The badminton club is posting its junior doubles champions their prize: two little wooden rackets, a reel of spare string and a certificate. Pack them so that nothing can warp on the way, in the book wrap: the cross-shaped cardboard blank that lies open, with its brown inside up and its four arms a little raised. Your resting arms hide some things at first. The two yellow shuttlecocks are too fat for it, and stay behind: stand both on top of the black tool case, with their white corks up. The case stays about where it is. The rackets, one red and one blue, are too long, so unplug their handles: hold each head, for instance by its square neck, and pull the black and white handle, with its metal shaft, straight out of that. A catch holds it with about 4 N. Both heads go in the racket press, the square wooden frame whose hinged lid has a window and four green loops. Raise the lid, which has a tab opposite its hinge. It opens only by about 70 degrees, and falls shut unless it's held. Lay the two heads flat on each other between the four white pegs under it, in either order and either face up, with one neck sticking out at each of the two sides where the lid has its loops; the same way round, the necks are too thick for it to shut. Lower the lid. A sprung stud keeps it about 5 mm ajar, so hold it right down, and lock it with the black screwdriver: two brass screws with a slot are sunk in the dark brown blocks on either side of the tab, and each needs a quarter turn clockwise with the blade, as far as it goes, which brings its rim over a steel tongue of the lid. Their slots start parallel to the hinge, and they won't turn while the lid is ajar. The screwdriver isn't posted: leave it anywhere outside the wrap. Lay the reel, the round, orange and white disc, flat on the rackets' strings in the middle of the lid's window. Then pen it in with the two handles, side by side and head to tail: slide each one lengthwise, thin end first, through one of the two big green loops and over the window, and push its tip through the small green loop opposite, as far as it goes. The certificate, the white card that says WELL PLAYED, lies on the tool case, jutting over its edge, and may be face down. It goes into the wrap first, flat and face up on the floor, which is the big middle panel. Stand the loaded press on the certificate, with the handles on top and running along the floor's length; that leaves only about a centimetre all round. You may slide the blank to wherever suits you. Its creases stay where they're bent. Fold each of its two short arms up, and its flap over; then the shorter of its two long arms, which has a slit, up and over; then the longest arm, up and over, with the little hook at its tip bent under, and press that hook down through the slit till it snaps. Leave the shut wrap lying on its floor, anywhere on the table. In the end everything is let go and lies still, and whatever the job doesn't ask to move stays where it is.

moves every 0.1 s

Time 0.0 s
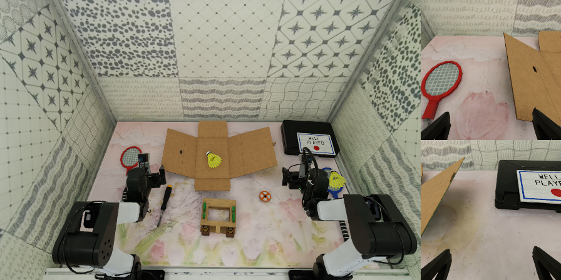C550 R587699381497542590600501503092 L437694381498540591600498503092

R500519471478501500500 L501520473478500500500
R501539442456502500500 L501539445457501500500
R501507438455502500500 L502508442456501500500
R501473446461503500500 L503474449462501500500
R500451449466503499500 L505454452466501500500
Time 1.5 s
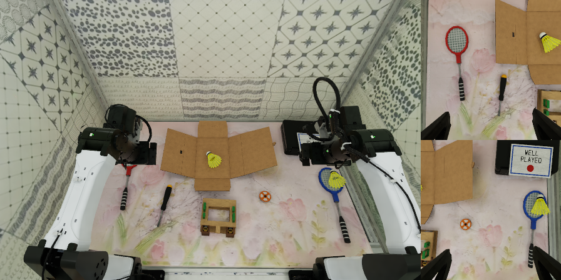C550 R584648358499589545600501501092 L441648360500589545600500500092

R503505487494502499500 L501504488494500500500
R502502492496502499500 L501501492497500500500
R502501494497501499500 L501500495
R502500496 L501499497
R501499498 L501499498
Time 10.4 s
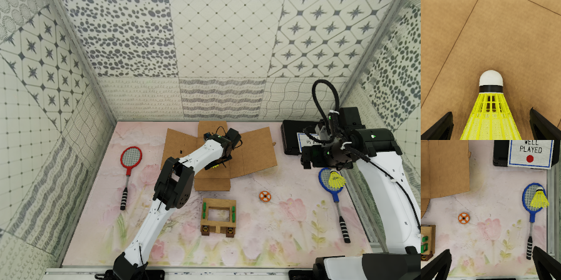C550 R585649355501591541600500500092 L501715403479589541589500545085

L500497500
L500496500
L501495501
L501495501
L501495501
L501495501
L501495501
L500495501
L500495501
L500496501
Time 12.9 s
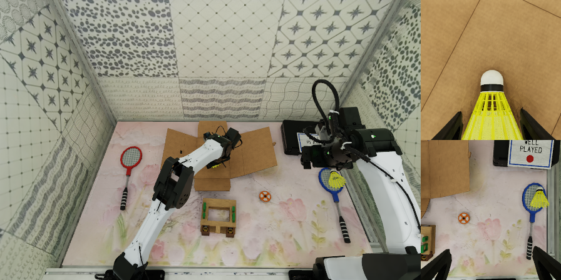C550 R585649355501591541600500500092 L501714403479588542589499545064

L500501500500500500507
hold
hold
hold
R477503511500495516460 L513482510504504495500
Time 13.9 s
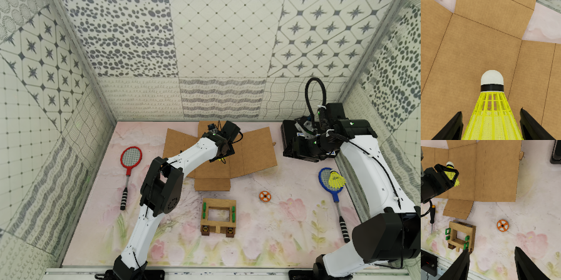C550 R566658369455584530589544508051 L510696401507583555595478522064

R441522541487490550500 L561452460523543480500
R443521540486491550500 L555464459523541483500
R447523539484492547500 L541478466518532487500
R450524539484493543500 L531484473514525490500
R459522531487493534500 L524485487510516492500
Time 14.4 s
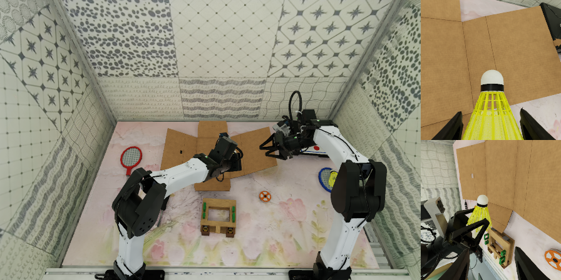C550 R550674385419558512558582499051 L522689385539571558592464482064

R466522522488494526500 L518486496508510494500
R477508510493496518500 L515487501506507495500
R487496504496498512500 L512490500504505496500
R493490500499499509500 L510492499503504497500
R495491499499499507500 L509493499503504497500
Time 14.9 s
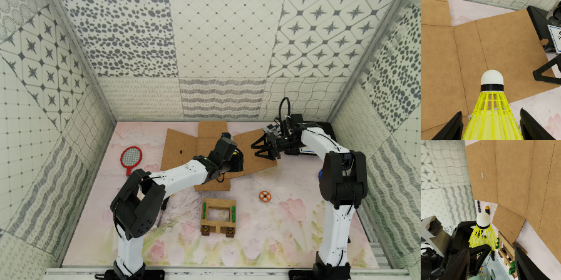C550 R542681391409542505542591494051 L524687384545567559589462475064

R496493498498499505500 L508494499503503498500
R497495497498499504500 L505496499502502498500
R498497497498499503500 L503498499
R498498497498499502500
R499499498
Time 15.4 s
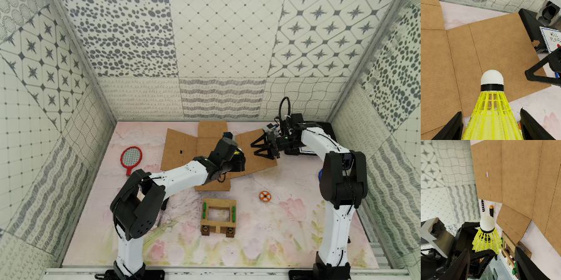C550 R542679391408538504538592494051 L526686384548565560588461472064

hold
R500502499
R500504499
R500504499
R500504500
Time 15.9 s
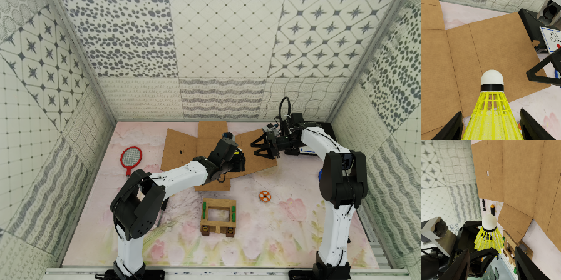C550 R542678391408538504538592493051 L526686384548565560588461472064

R500503500
R500502500
hold
hold
hold
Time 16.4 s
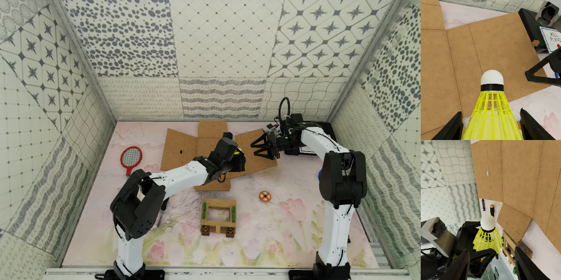C550 R542679391408538503538592493051 L526686384548565560588461472064

R490501507500502500500
R482502513500504501500
R482502513500505500500
R482506509499504500500
R486505506499504499500
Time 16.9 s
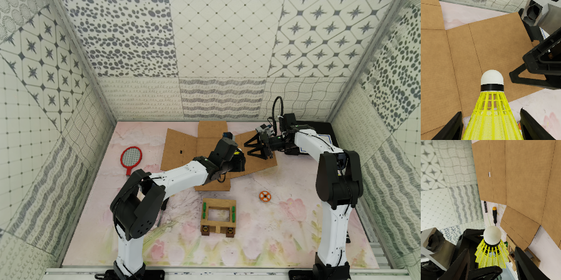C550 R535680392407536503536593491051 L526686384548565560588461472064

R487505504500503499500
R489505503500503498500
R490503502
R494501503501502498500
R496501503501503498500
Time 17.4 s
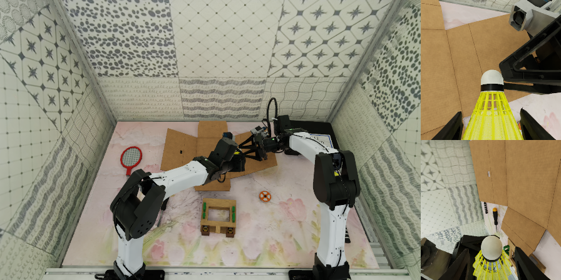C550 R530683392407536503536593489051 L526686384548565560588461472064

R496501503501503498500
R495503503501502498500
R494503502
R496502503
R499502503501503498500
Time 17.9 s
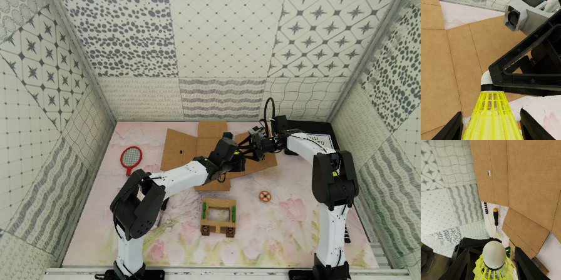C550 R527683391407536502536593490051 L526686384548565560588461472064

R501502503501503498500
R502503503500503498500
R502501503501503498500
R502501503501502498500
R502500503
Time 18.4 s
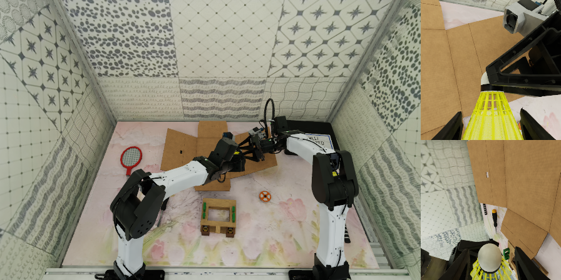C550 R527684392407537503537592489051 L526686384548565560588461472064

R501498502
R501497502
R500496501
R500496500501500501495
R500496500501500501495
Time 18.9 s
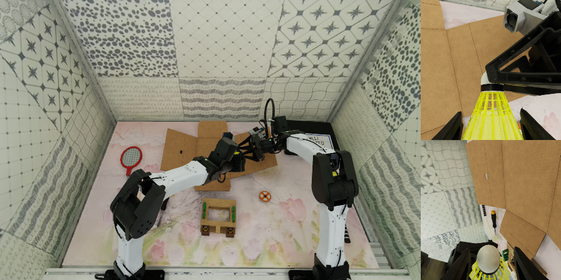C550 R528685392408538504538592489048 L526686384547565559588461472064

R500496500501500501494
R500497499500500501494
R500497499500500501494
R500497498500500500494
R500496499501500500494
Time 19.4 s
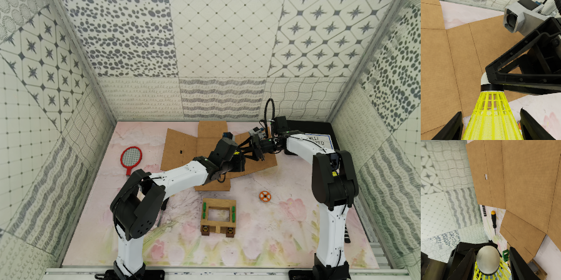C550 R528685392408538504537592488038 L526686384547565559588461472064

R500496499501500501494
R500497500501500500494
R500499500500500500494
R500500500500500500494
R500500500500500500494
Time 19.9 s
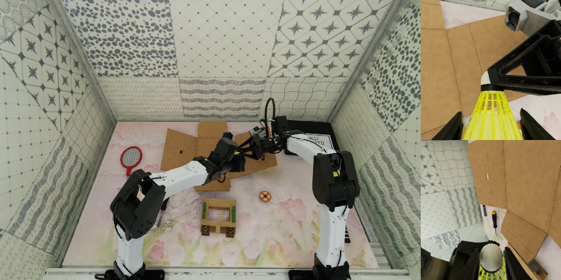C550 R528684392408538505537592489028 L526686384548565559588461472064

R500500500500500500494
R500500500500500500494
R500500500500500500494
R500500500500499500494
R500500500500499500495
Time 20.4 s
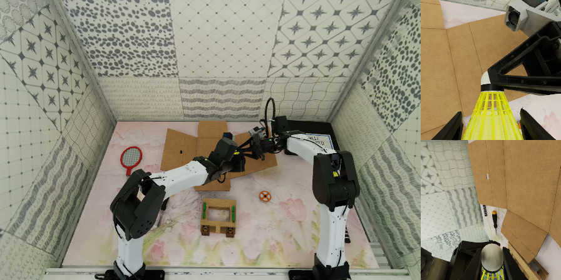C550 R528684392408538505537592488023 L526686384548565559588461472064

R500500500501499500507
hold
hold
hold
hold
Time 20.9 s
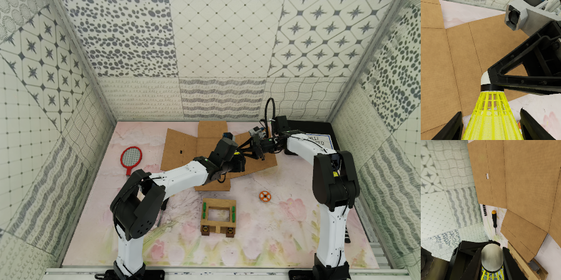C550 R528684392408538504537592489023 L526686383548565559588461472064

hold
hold
hold
L499500501500500500524
L500500501500500500524
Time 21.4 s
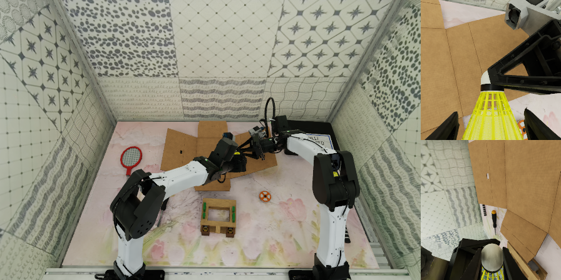C550 R528683392408538504538592490023 L526686383548565559588461472073

L499500501500500500514
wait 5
R500502500 L494492493
R500502501 L489484485
R500502500 L483476478
R500502500 L481472476
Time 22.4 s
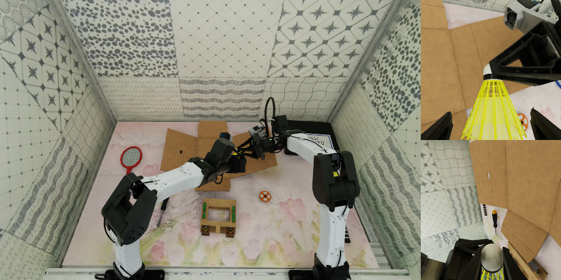C550 R527683392407538504537592490023 L524682380548565559588461472087

R511504510500506490500 L474481482503499502500
R523505520502511480500 L466495488504498505500
R534492538509516474500 L450508489505496508500
R543480550516519470500 L438511490506494509500
R554474558521522469500 L429507491507492509500
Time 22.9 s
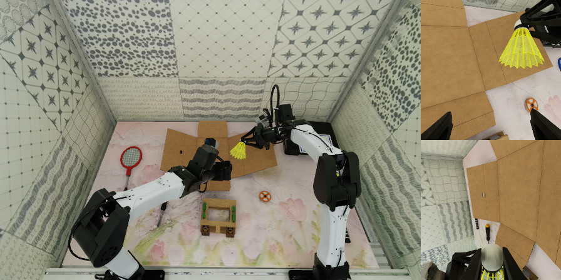C550 R534676404418552521553585495023 L506680371543565562590467473087

R561474560523523467500 L430501492509492508500
R569482556522525467500 L434499493510493507500
R574488552521527466500 L435501493510494507500
R581499546518529466500 L436502496511495507500
R584499543518530466500 L437502498511496506500
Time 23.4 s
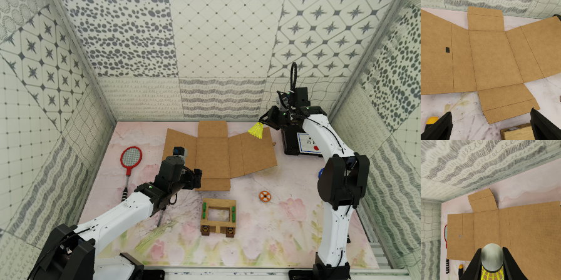C550 R556668423450566556578563496023 L477681367530562573595477481087

R587492542519530466500 L439502503513496506500
R588488540519531467500 L441501506514497506500
R588488537518532467500 L442502511515497506500
R588488534517533467500 L441502514516497507500
R589491533515535468500 L441504517517497508500
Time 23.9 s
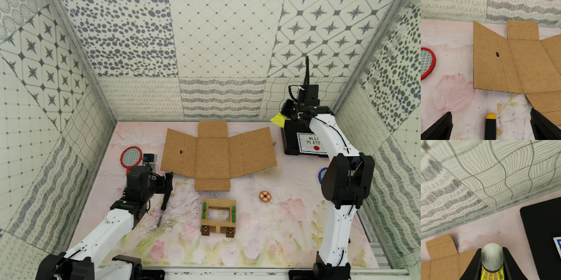C550 R583665436495562578591536478023 L448686368515553583599487491087

R589494533513536469500 L441505519517497509500
R590490532515539470500 L440513518513496509500
R591481530518541471500 L439519516510494508500
R589484518519542472500 L439526512507494507500
R587490508519542474500 L439531510505493506500
